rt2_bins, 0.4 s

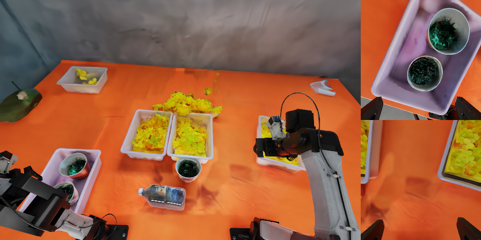R 263 -337 277, 44 1 -90, 1 -100 0, 92. L 123 564 215, 35 -6 -93, 41 -89 21, 92. Camera -88 15 834, 66 -1 -75, 2 -100 3

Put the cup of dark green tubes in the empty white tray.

0 128 128 128 128 128 128 0 128 128 129 128 127 128 0
